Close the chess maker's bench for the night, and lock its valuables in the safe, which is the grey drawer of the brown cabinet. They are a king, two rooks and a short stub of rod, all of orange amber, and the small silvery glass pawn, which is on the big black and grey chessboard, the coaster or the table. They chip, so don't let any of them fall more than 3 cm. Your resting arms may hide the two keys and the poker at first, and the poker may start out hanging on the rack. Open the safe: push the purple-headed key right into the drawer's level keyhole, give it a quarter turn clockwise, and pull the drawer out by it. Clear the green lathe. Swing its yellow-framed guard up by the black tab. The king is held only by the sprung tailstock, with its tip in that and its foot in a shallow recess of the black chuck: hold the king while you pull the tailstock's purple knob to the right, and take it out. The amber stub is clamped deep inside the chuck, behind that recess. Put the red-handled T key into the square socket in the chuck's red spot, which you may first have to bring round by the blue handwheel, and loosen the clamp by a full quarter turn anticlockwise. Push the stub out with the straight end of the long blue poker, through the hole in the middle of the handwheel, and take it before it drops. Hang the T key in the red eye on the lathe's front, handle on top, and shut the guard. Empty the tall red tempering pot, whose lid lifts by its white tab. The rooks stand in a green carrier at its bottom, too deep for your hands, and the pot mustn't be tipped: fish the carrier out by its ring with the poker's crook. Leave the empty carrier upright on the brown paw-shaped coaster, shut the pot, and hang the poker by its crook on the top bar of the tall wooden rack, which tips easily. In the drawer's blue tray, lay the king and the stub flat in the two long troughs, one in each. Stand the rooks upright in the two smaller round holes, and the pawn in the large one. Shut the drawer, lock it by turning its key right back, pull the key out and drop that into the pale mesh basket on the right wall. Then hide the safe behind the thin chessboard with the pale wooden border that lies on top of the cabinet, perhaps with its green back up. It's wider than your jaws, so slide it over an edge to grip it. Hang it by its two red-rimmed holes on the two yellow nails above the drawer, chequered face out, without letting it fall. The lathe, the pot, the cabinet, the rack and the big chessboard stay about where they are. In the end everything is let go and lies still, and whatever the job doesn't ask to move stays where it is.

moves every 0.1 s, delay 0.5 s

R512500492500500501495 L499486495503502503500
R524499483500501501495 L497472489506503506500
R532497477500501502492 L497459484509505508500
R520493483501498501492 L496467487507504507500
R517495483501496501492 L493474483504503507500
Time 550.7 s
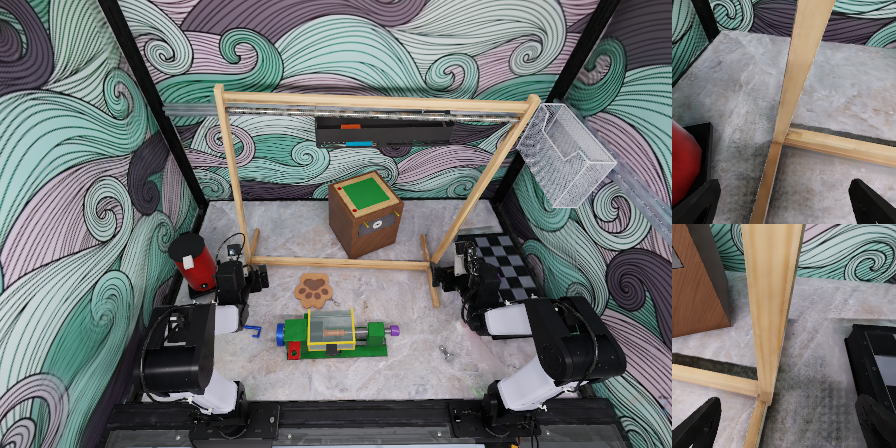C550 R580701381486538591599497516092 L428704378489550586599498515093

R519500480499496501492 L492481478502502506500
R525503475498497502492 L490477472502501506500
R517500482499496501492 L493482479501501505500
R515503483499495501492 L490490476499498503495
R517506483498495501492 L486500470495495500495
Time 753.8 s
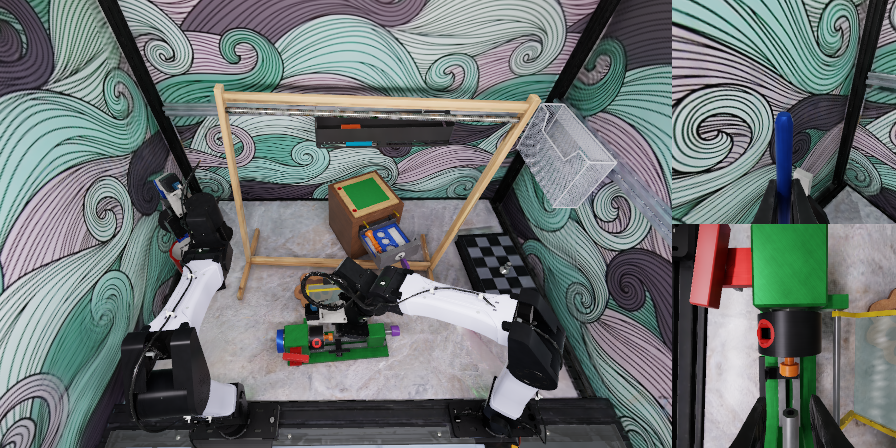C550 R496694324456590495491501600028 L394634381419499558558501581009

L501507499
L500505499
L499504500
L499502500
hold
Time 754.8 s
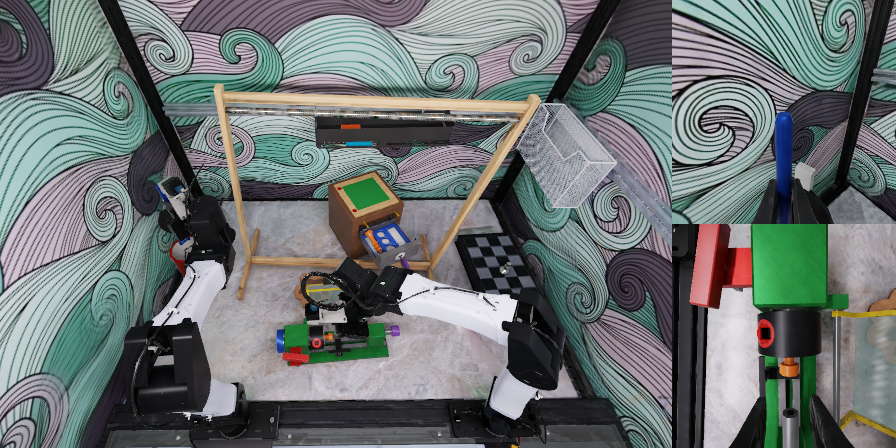C550 R496694324456590495491501600028 L394636381417499556556501583009

R487524502
R487523500
R489515499
R490512500
R491512500
R491515500
R491517499
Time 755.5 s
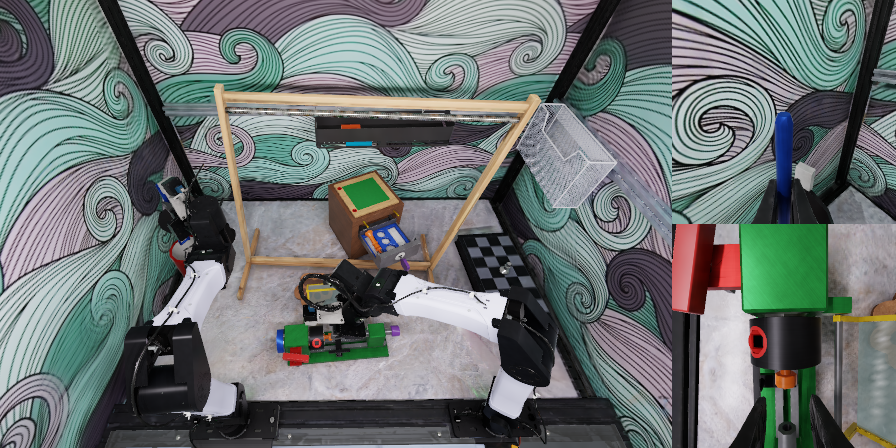C550 R494699325457590495491501600028 L394636381417499556556501583009

R491516500
R492514500
R494511500
R495509500
R496508500
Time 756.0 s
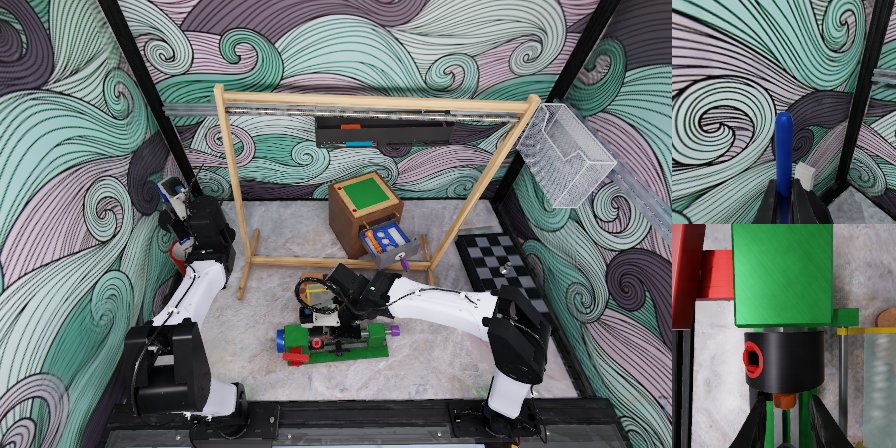C550 R492701325456589495491501600028 L394636381417499556556501583009

R497508500
R497508500
R497508500
R497507500501501499495
R497504500501501500495
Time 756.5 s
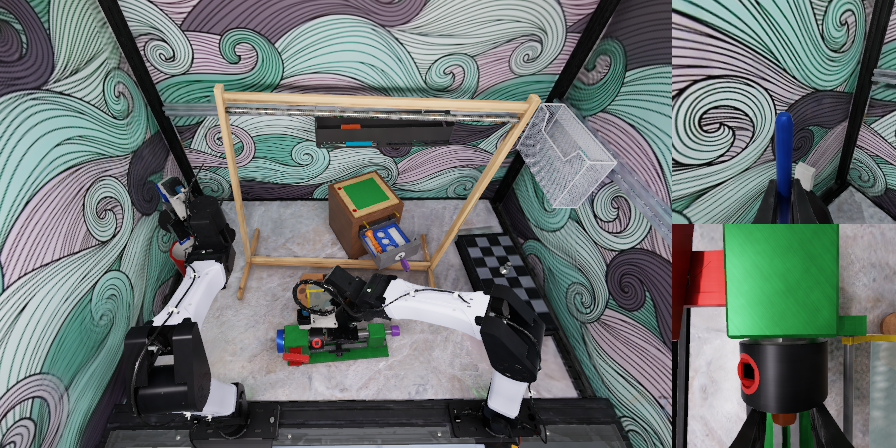C550 R491702325455589495491501600028 L394636381417499556556501583009

R497501500501500500490
R497500500501500501490
R497499502501500501490
R497498502501500501491
R497498502501499501495
R497498502501499501495
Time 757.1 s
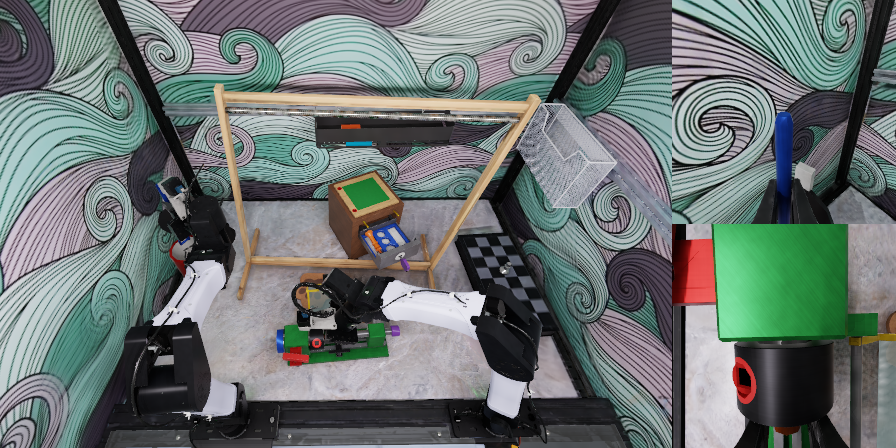C550 R491705324457590495492502600021 L394636381417499556556501583009

R497498502501500501495
R497498502501500501505
R497499502
R497499502
R497499502
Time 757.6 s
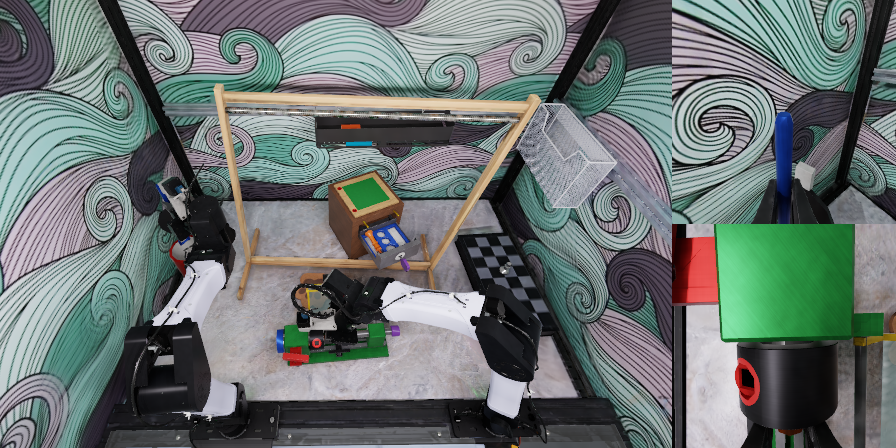C550 R491705324457590495492502600018 L394636381417499556556501583009

R497499502
R497499502
R497498502
R497498502
R497499502
R497498502
R497498502
R497499502
R502499503
R506499503
R511499503
R516499503
R519499503
R521499502
R524500502
R526500502
R529500502499501496500
R532500501499502495500
R532500502499502494500
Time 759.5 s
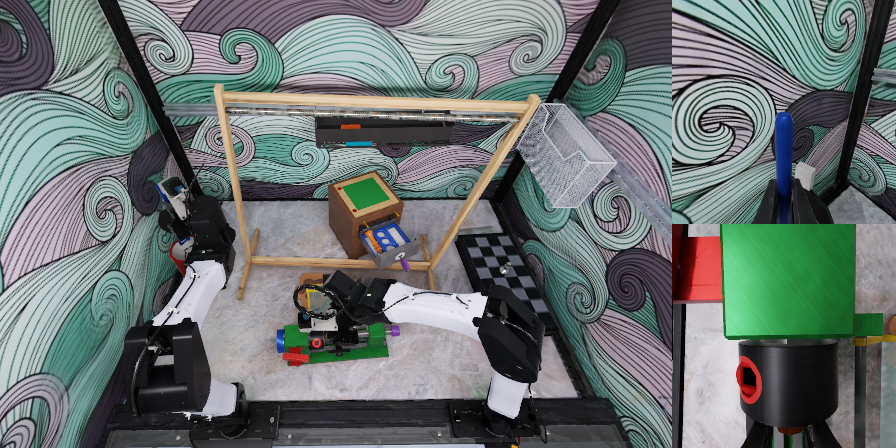C550 R491705324455589496491500600018 L394636381417499556556501583009

R532500501499502493500
R531500501499502493500
R532500501498503492500
R532500501498503492500
R532500501498503492500
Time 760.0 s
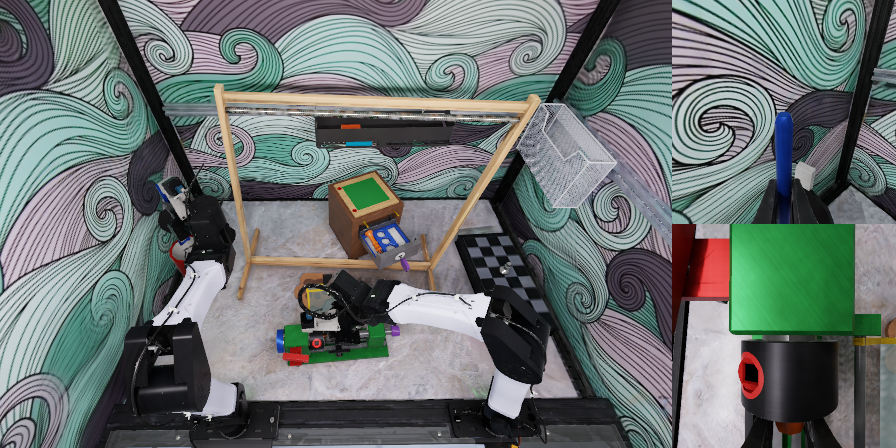C550 R491705324451587495489499599018 L394636381417499556556501583009

R527500501498503493500
R514501499499502495500
R505501499
R502502498
R501501498
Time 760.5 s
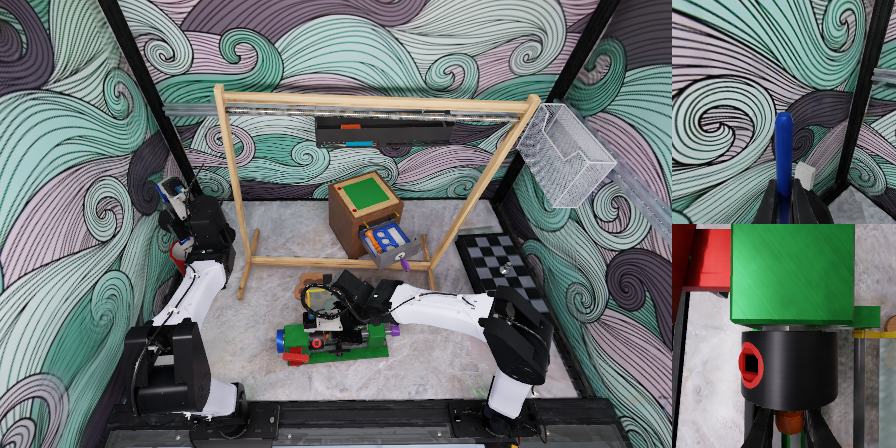C550 R494705325451587495489500599018 L394636381417499556556501583009

R501502498
R500502499
R500502499
R500502499
hold
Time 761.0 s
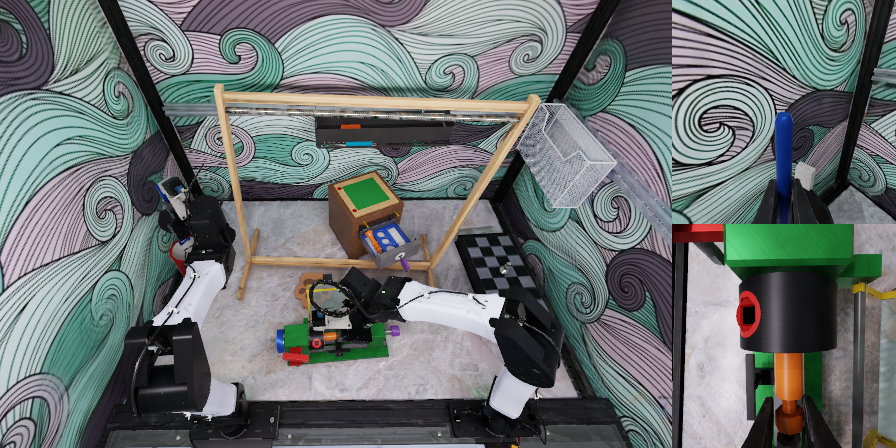C550 R499704325456589495491501600018 L394636381417499556556501583009

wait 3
R501498500500500492500
R501496500501500485500
R501493501502500480500
R500493500502500478500
R502493500501501477500
R502492500501501477500
R505494501501501484500
R509496501500501491500
R511497501500501496500
R507497499
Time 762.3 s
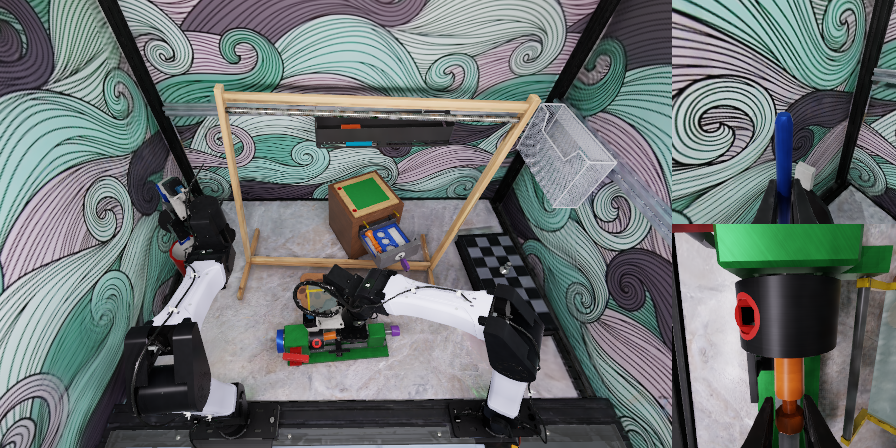C550 R500702325476597497491501600018 L394636381417499556556501583009

R503497497
R500497495497498502500
R499497494496498502500
R499497493496498502500
R499496493496498502500
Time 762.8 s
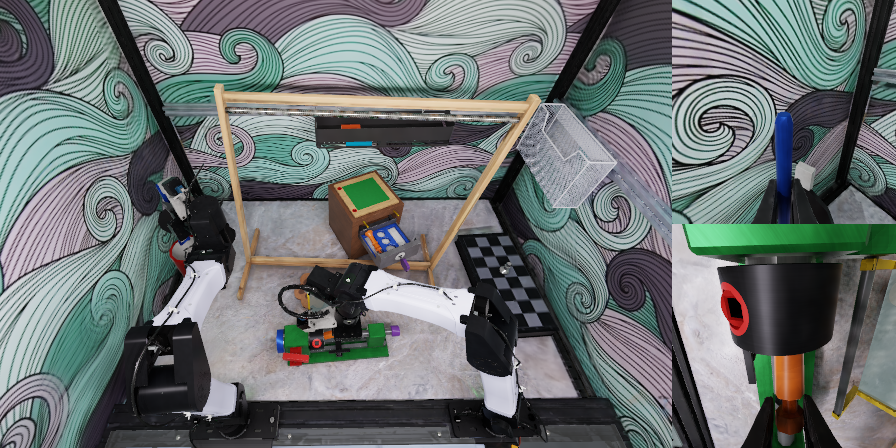C550 R502700326493600501492498600018 L394636381417499556556501583009

R499497494496498502500
R498497494497499503500
R498497496497499503500
R498497497
R498498499
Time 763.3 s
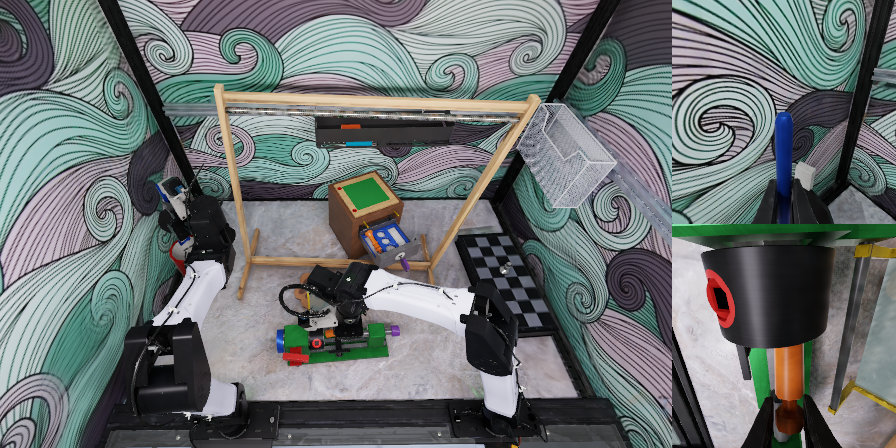C550 R503700327495600502493498600018 L394636381417499556556501583009

hold
hold
hold
hold
R504493501
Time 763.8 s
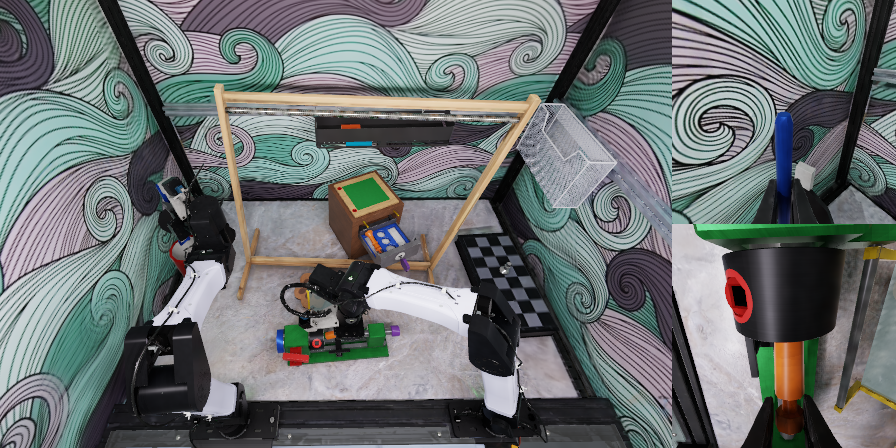C550 R503699325493600499492501600018 L394636381417499556556501583009

R508485501
R511473502
R511465503
R518461518500507500500
R528462530499514500500
R535469536498518500500
R534475533498518500500
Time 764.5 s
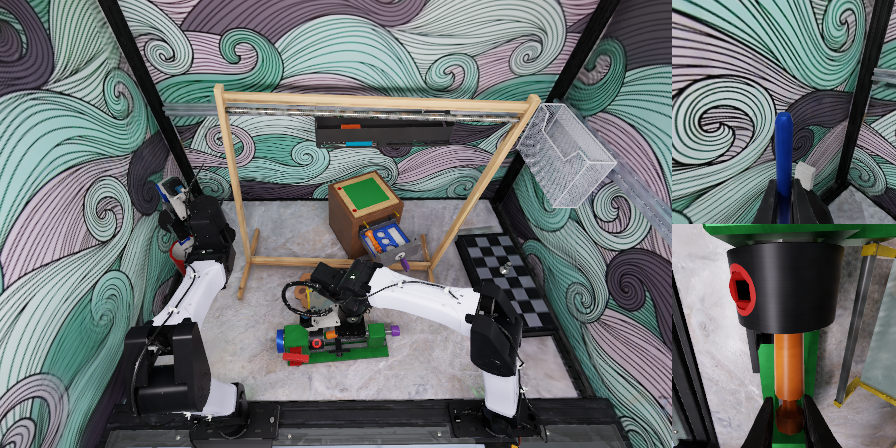C550 R504697325492600498492501600018 L394636381417499556556501583009

R529479527497516500500
R518485516498512500500
R517486518498512500500
R519488522498514500500
R522485529498517501500
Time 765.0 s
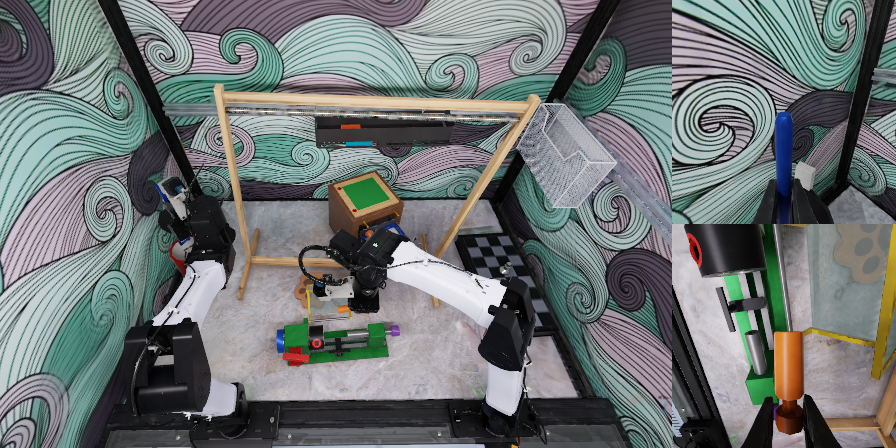C550 R512684337490599500506500600018 L394636381417499556556501583009

R516492523498513500500
R515498522497514499500
R515502524497516499500
R514503525497516499500
R518501532500520500500
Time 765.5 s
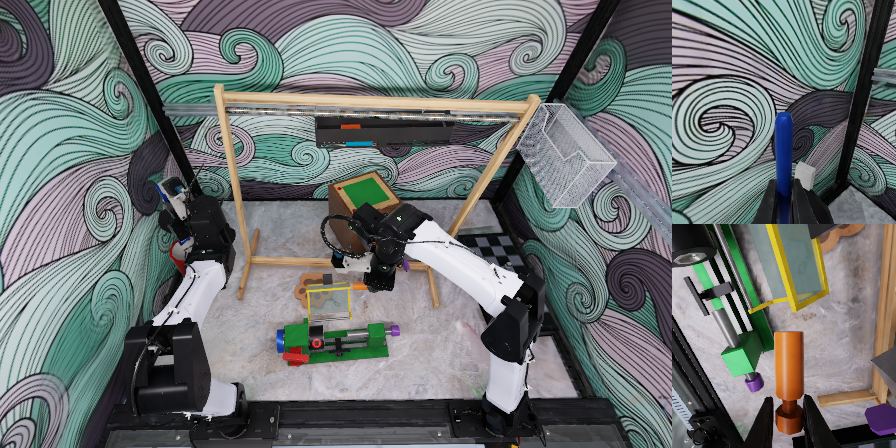C550 R521676347487599502523501597018 L394636381417499556556501583009

R519501535501523501500
R512504527501518500500
R513505530503520500500
R513506535504522500500
R515506542507525500500
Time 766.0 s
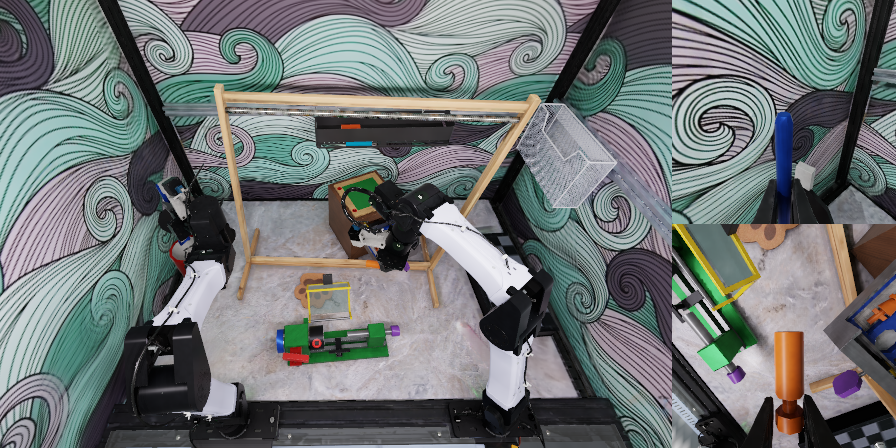C550 R529670357485599506542501591018 L394636381417499556556501583009

R518505548509528501500
R519505549510529501500
R518505550510529501500
R515511549510527500500
R513518547509525500500
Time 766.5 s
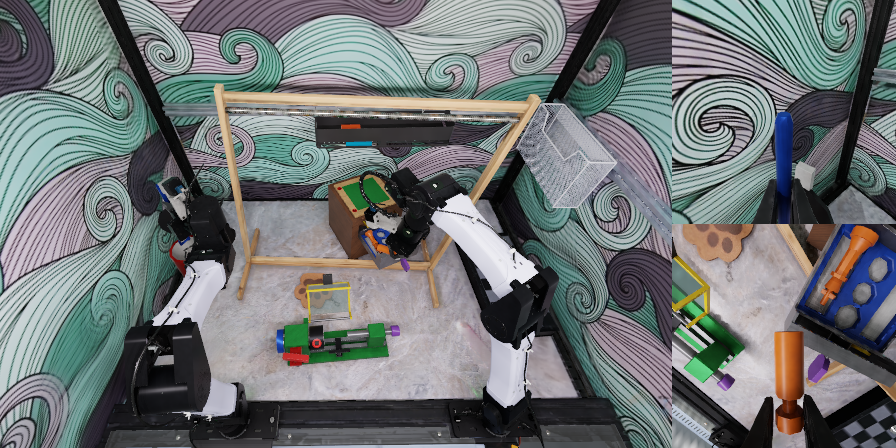C550 R536669366484598512562501579018 L394636381417499556556501583009

R508527537507518500500
R505534528505512499500
R502531521503507498500
R501522522504505499500
R501515524505504500500
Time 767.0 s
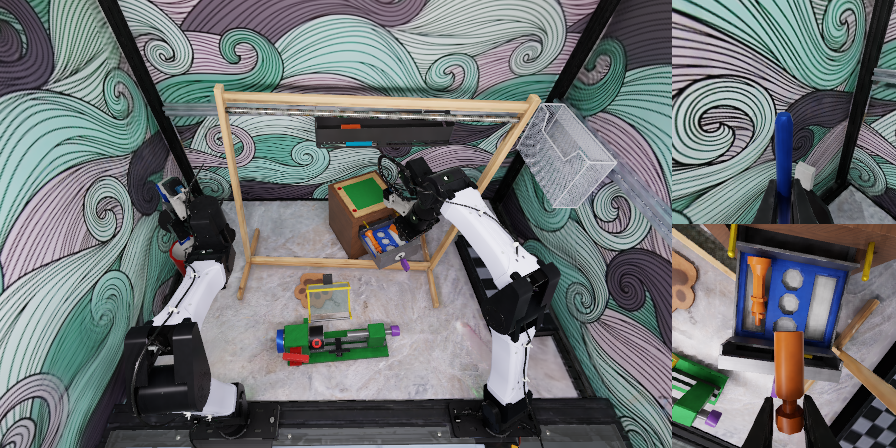C550 R543669379488596525583496555018 L394636381417499556556501583009

R502519522504504499500
R502520517502503498500
R500521515501502498500
R500520516501502498500
R501521516501502498500
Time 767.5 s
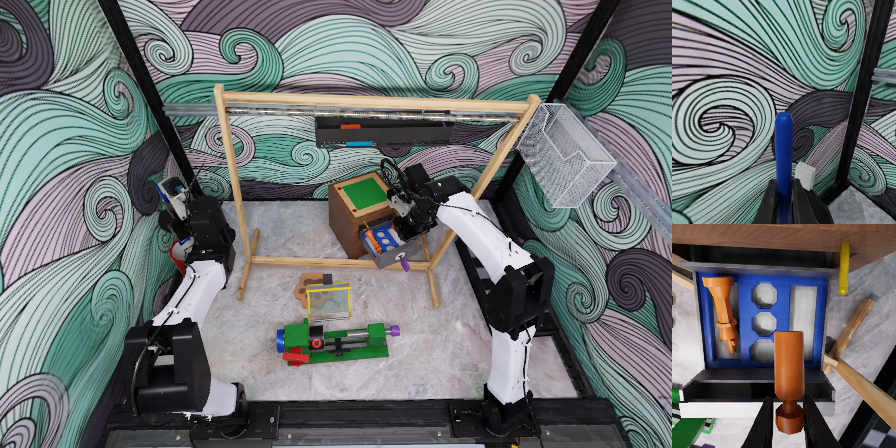C550 R545676385490595529589495546018 L394636381417499556556501583009

R502522516500502498500
R502523515500502498500
R501521514
R500518512
R500516511
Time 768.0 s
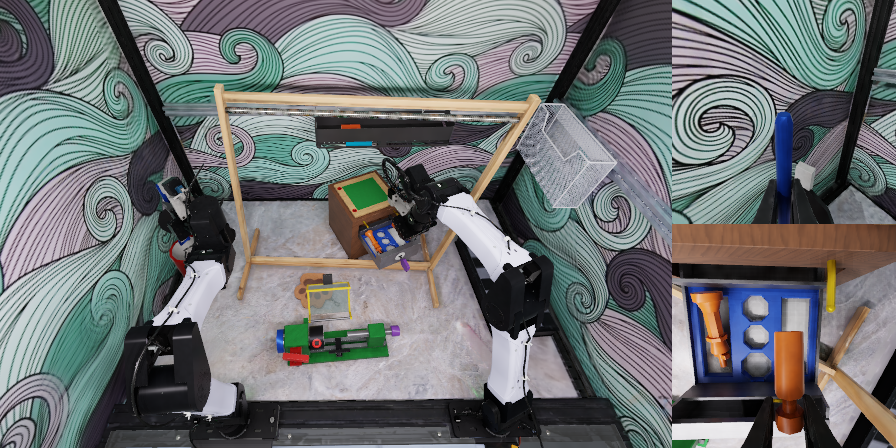C550 R545678388489594531589495545018 L394636381417499556556501583009

R500515510
R500515509
R500515509
R500513507
R501508505
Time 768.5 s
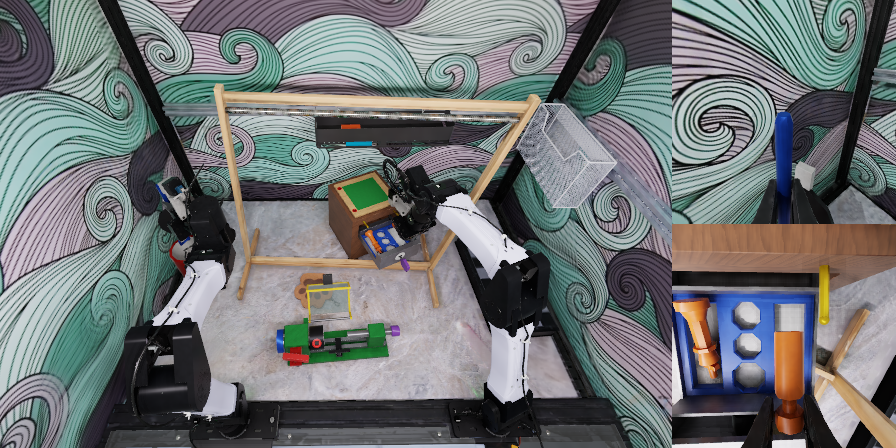C550 R546681390490594531590495544018 L394636381417499556556501583009

R502502503
R501499502
hold
hold
hold
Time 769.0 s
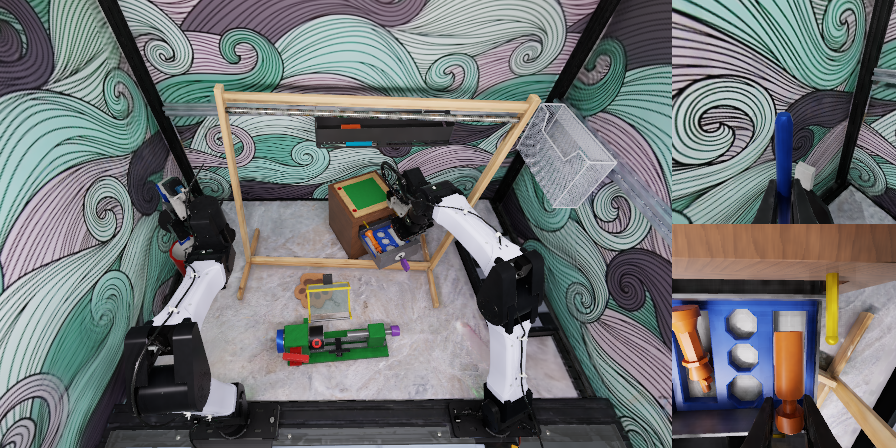C550 R546684391491595530590495544018 L394636381417499556556501583009

hold
R499503502502500500500
R498507504504500500500
R497507505505500501500
R497499505505500501500
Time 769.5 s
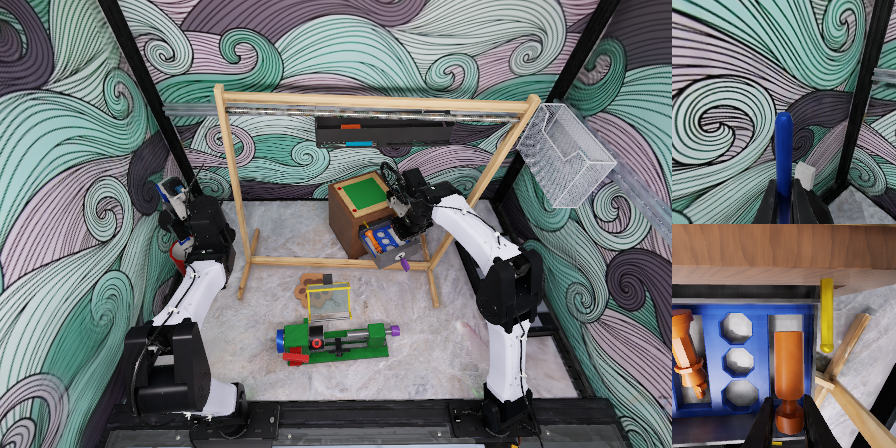C550 R546685392492595531590494543018 L394636381417499556556501583009

R498491504505500502500
R499489501504500501500
R499489500503500501500
R500488500503500501500
R499487500503500501500
R499491500503500501500
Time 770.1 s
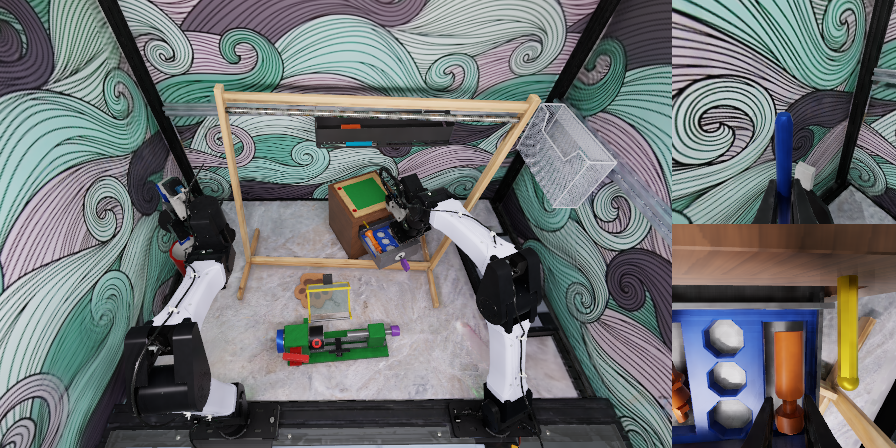C550 R546690394492594533590492543018 L394636381417499556556501583009

R499495500503500501500
R499498500
R499503500
R498505500
R498504500
R499503499
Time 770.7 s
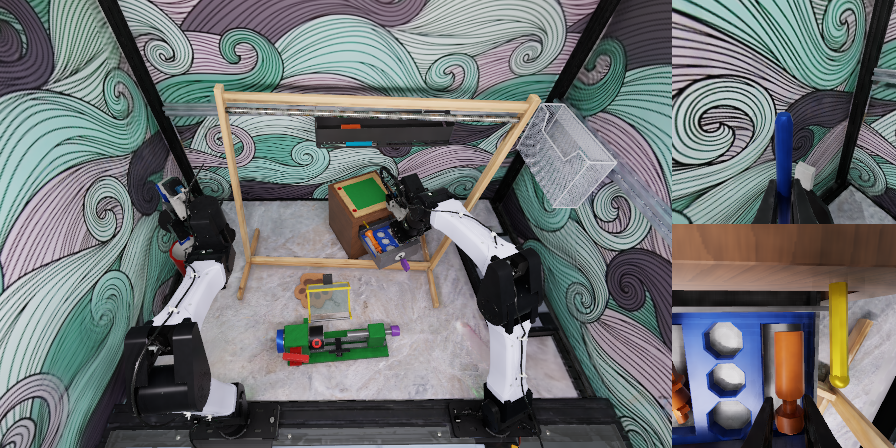C550 R546688394492593535590492543018 L394636381417499556556501583009

R499502498
R500502497
R500501497
R500501497
R500501496
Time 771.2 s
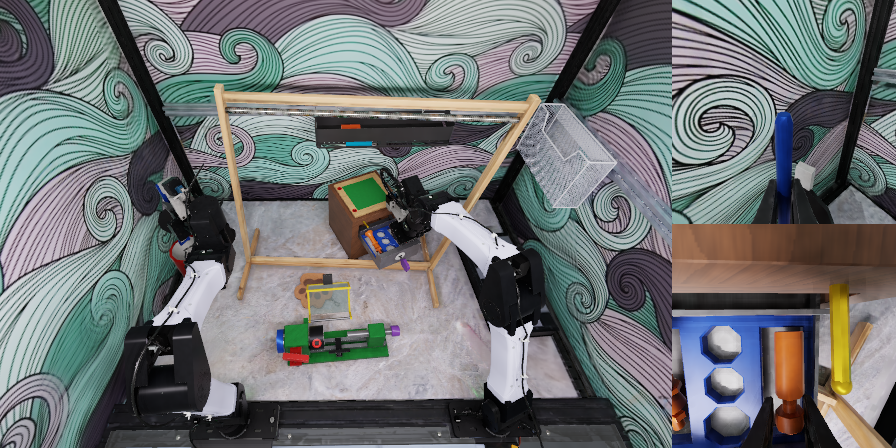C550 R546690395492593536590491543018 L394636381417499556556501583009

R500501497
R500501497
R500501497
R500501497
R500501497
R500501497
R499501498
R499501498
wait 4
R500501497
R500501495
R500501496
R500502497
R501503499499501500514
R501503499499501500507
R502503499
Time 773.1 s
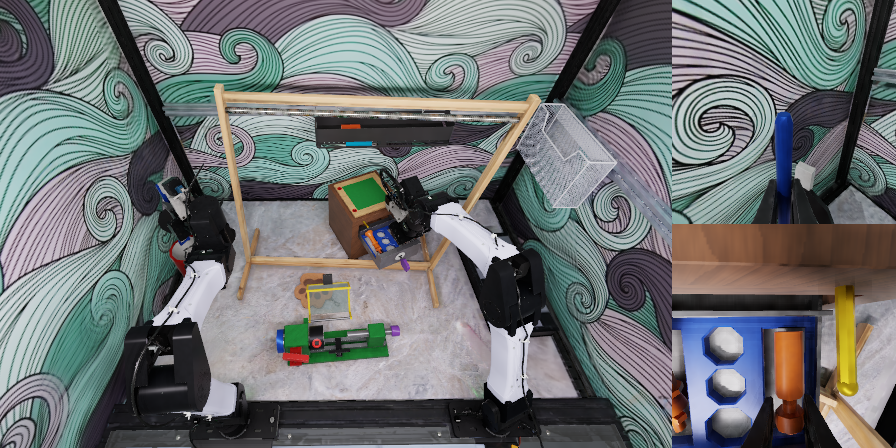C550 R546690394491592537590491543018 L394636381417499556556501583009

R503503500
R502503500
R502503500
R502503500
R502496498
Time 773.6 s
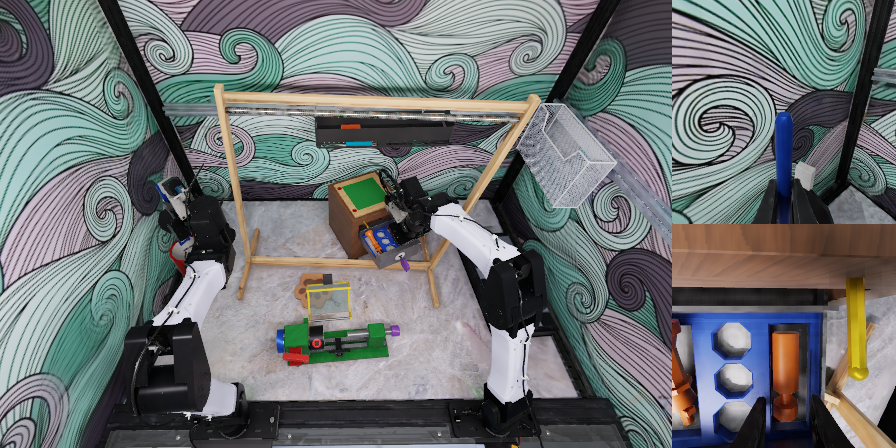C550 R545689393491592537590491543027 L394636381417499556556501583009

R502489496
R502482494
R502475492
R492472493501499502500
R482471496505498505500
R469474501508497508500
R460475504511496510500
R466478508511497509500
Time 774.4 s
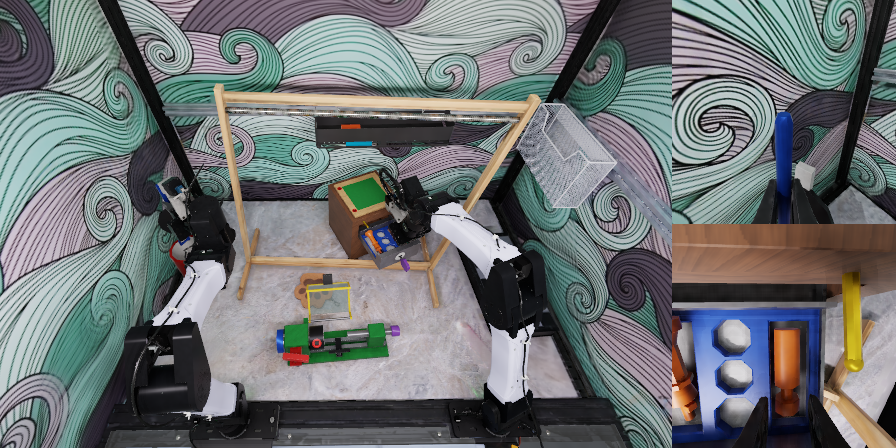C550 R545688392492593536590492543026 L394636381417499556556501583009

R468482511511497510500
R471485512511498510500
R471487511511498510500
R474485511510498509500
R475482512511497509500
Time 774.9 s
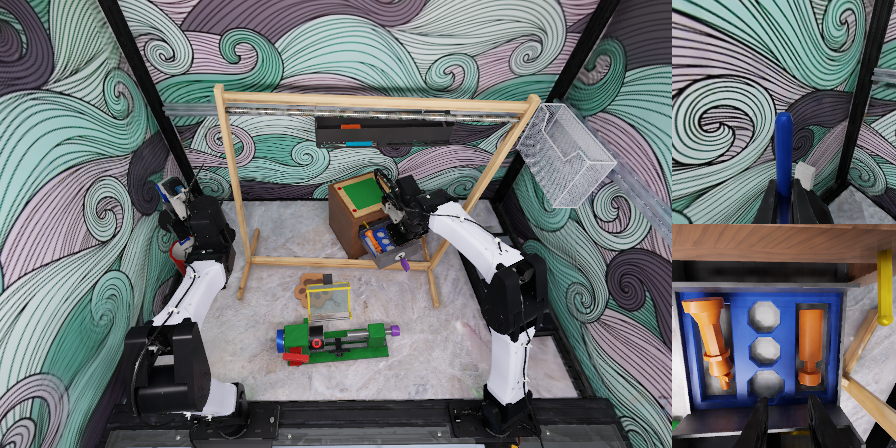C550 R541685388490593534590494543026 L394636381417499556556501583009

R477481513511498508500
R477483512510497508500
R476484511510497508500
R477485511510497508500
R477485511509497508500
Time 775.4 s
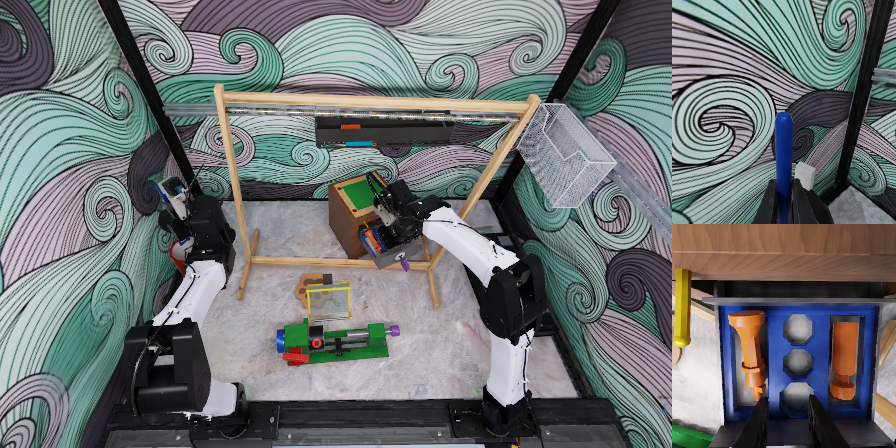C550 R534686387485592537590497544026 L394636381417499556556501583009

R479482511509497507500
R482481511509498507500
R484482511509498506500
R486483511508498506500
R486483510508498506500
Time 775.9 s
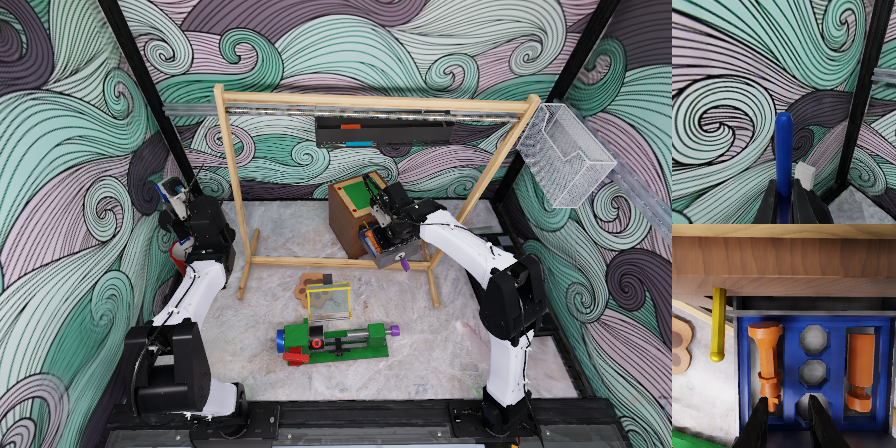C550 R531686387482590539590498544026 L394636381417499556556501583009

R487482510508498505500
R488484509507498505500
R491487507506498504500
R495491506504499502500
R498495504
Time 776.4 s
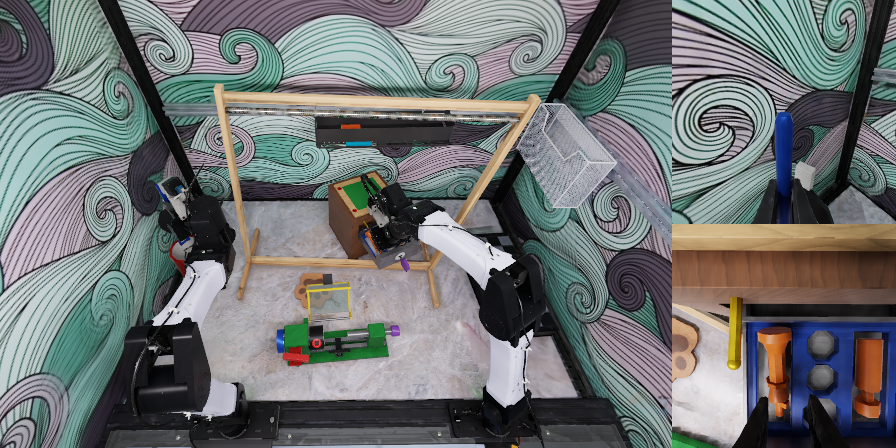C550 R529686388480589541590499544026 L394636381417499556556501583009

R499498502
hold
hold
hold
hold
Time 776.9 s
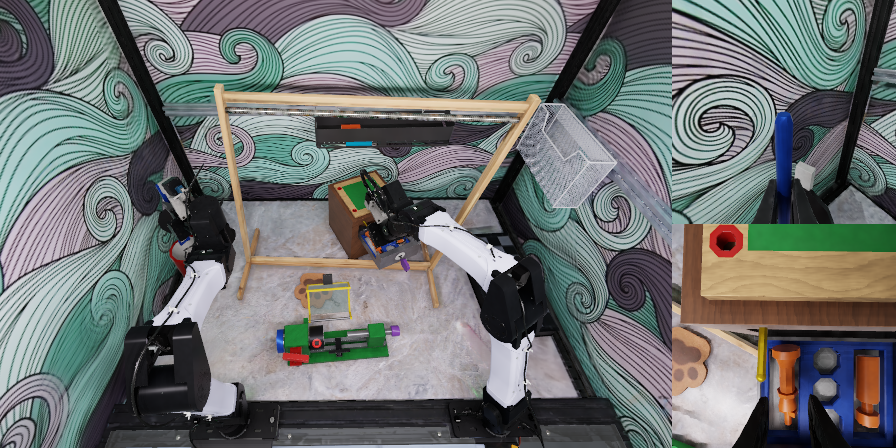C550 R526682390476586546589501545026 L394636381417499556556501583009

R501502500
R501503499
R501503499
R501503499
R501503499
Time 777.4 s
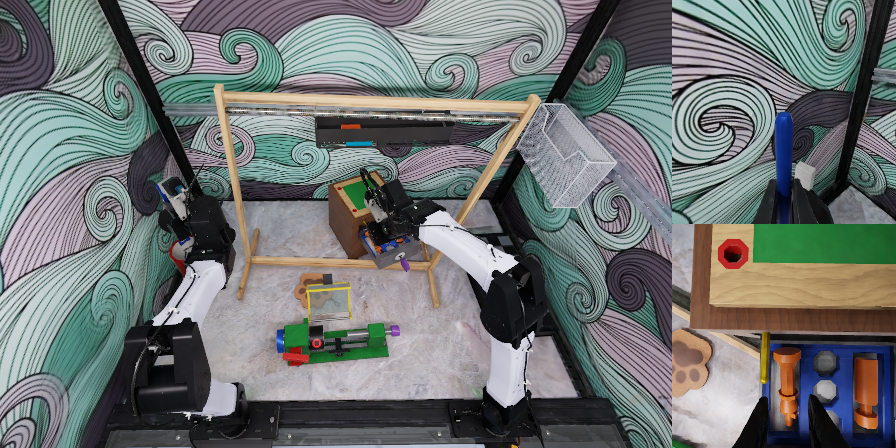C550 R525681390476585547589501545026 L394636381417499556556501583009

R500509501
R499515502498499500500
R499519504
R499524506
R499528506
R500531506497500499500
R500529506497500499500
R500526506
R501523505
R502521503
R503520501497501499500
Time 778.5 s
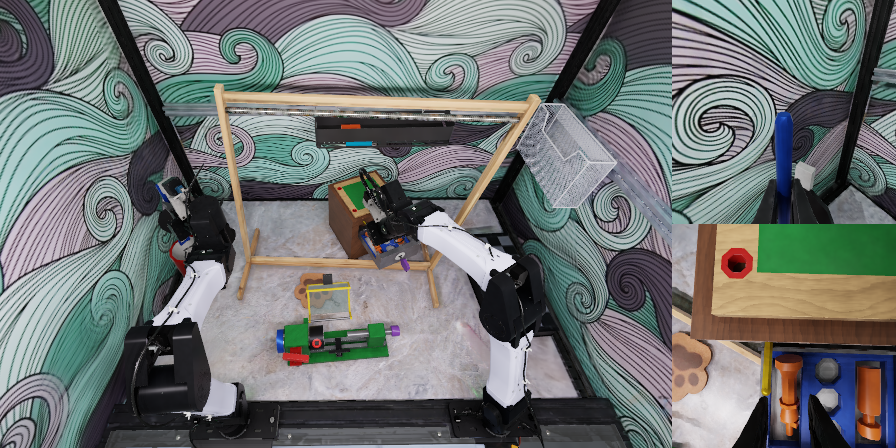C550 R524683392475584548589500547026 L394636381417499556556501583009

R503519501497501499500
R503519501497501499500
R503517500497501499495
R502510500498501499495
R501503500499500500490
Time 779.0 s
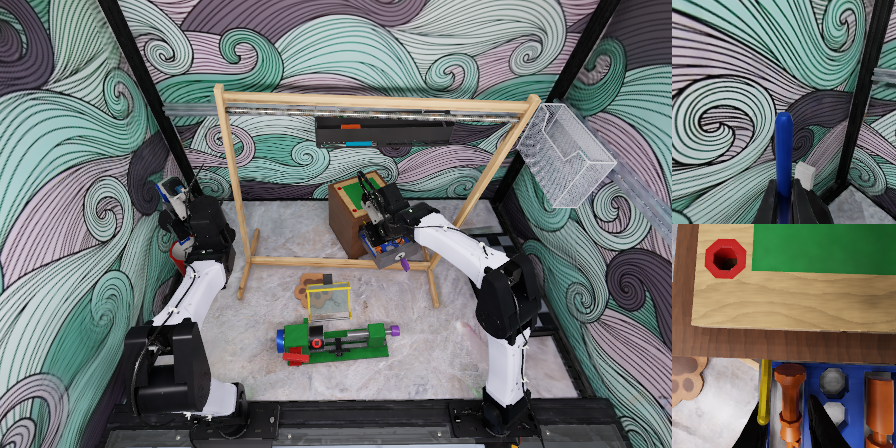C550 R523685393474584548588500547026 L394636381417499556556501583009

R500499501500500500490
R500499501500500500491
R501499501500501500493
R501499501500501500495
R500499501500500500495
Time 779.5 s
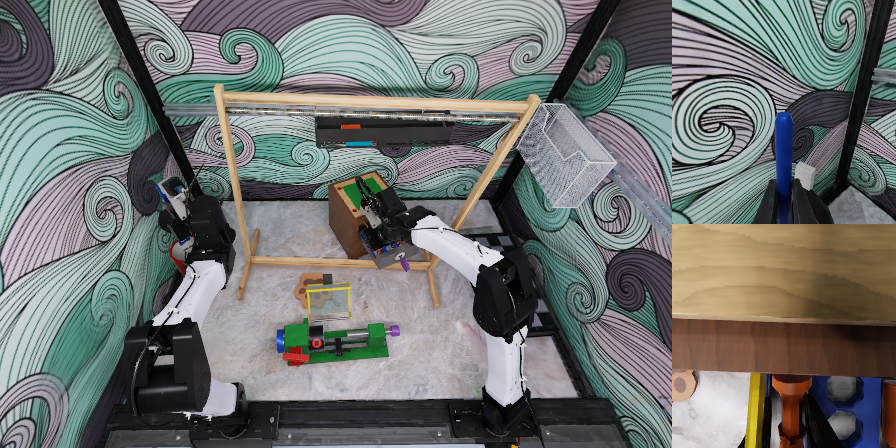C550 R524690393475586545588500547018 L394636381417499556556501583009

R501499499500500500505
R502499497
R502500495
R503500493
R503500493
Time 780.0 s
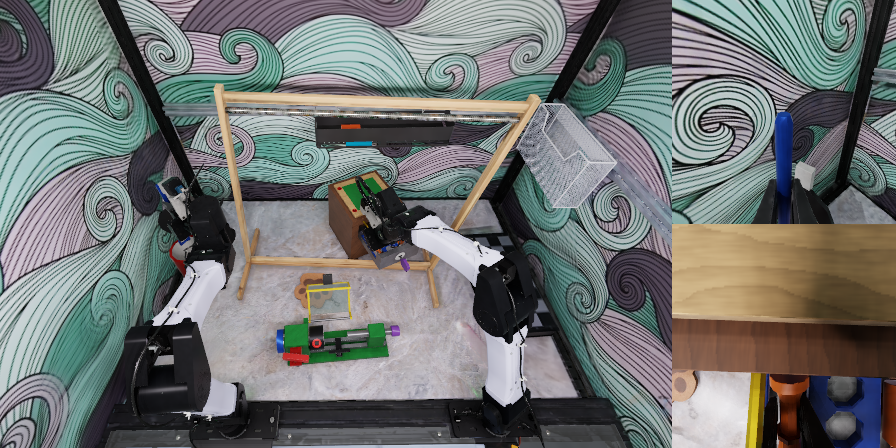C550 R524690393475586545588500547013 L394636381417499556556501583009

R503500493
R503500493
R503500493
R503501493
R503502493
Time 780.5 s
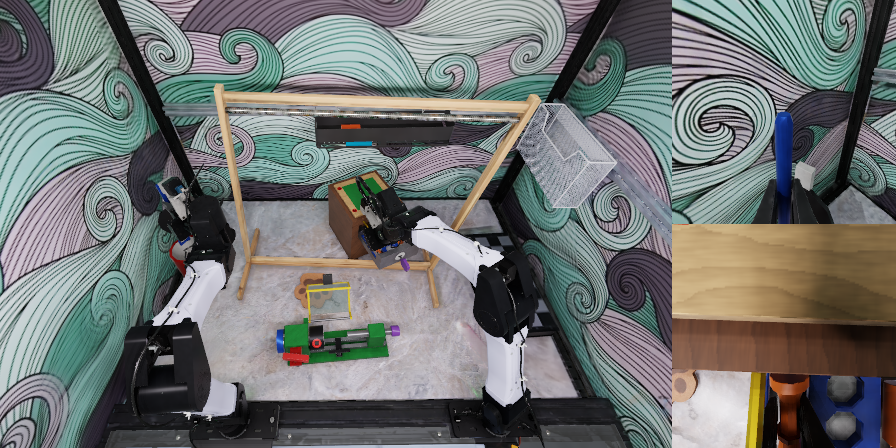C550 R524690393475585546588500547013 L394636381417499556556501583009

R503502493499500499514
R503502494498500499509
R503501494498500499505
R503500495
R503500495
R504500495
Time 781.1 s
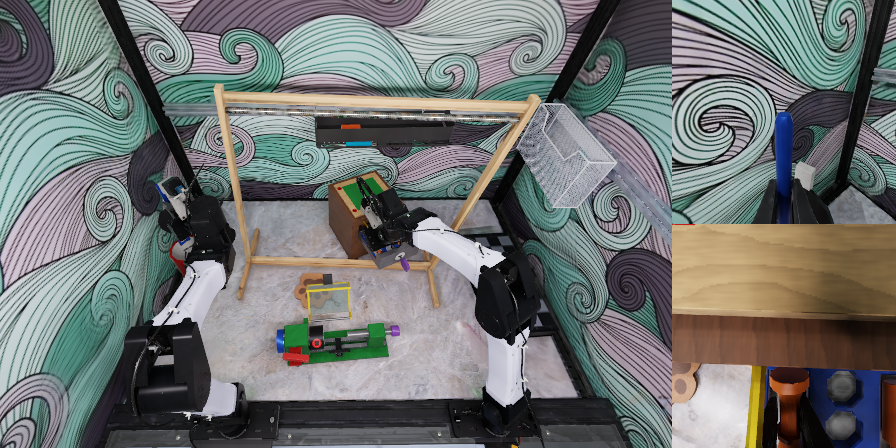C550 R524690393474585547588501547015 L394636381417499556556501583009

R503500495
R503500495
R502500497
R503500497
R502500498
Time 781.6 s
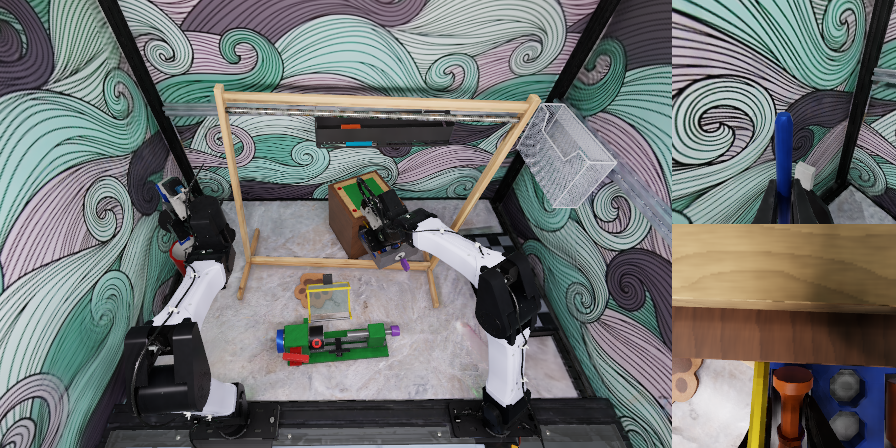C550 R523691392474585546588501548021 L394636381417499556556501583009

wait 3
R500500502501501500495
R500501501500501500495
R500500501500500500490
R501500501500500499491
R500501501500500499491
R500500501501500499495
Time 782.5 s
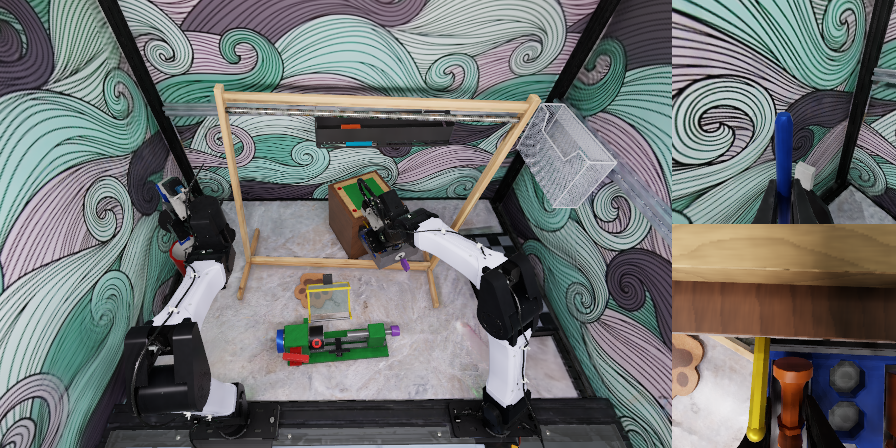C550 R524691391474586545588502547021 L394636381417499556556501583009

R500500502501500500495
R501500502500500500495
R501500501500500500505
hold
hold
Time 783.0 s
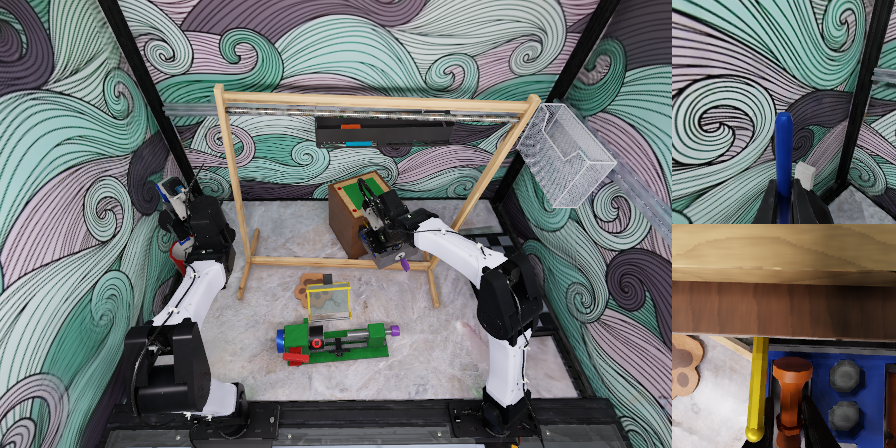C550 R524691391474586545588502547018 L394636381417499556556501583009

R500500499
R500500498
R501500497
R502500495
R502500496
R502500496
R502500497
R502500496
R502500496
R502500497
R501501497
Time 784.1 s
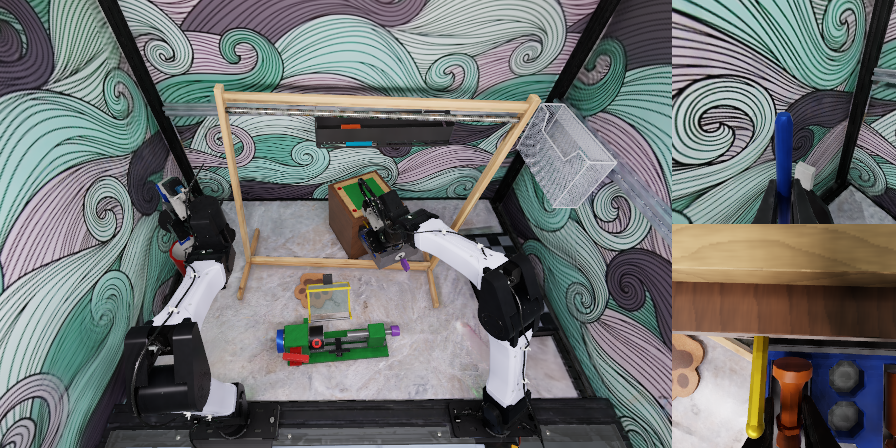C550 R524690391474585546588502547018 L394636381417499556556501583009

R501501498
R500501498
R500501498
R500501498
R501501498
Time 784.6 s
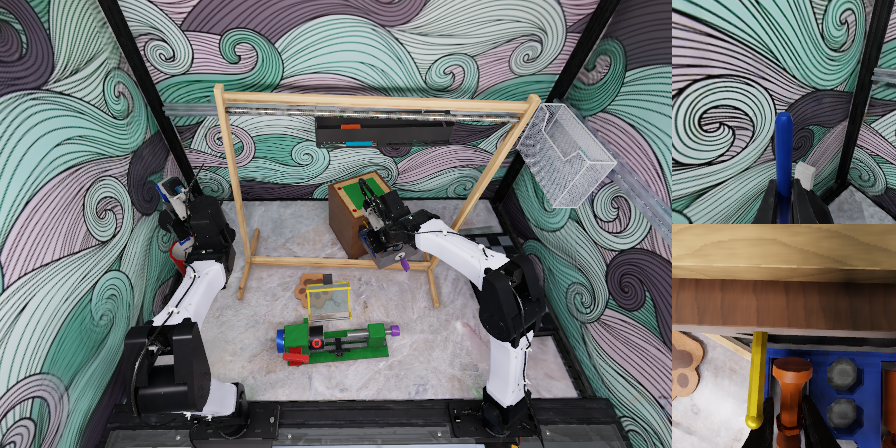C550 R524690391474585546588501547018 L394636381417499556556501583009

R501501498
R500501498
R500501498
R500502499
R500502499
R501502497
R501503495
R501503495
R501504496
R501505498
R500506498
R500505498
R500505498
R501505498
R501505498
